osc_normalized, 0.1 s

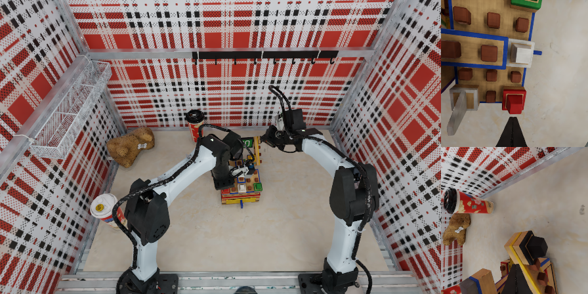R 518 -123 183, 54 54 -65, -5 -75 -66, 0. L 308 40 165, 9 -15 -98, -98 -17 -7, 0. Camera -122 57 899, 64 0 -77, -1 -100 -1

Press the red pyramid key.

[0.002, 0.000, 0.003, 0.000, 0.000, 0.000, 1.00, 0.004, 0.002, -0.012, 0.000, 0.002, 0.005, 1.00]
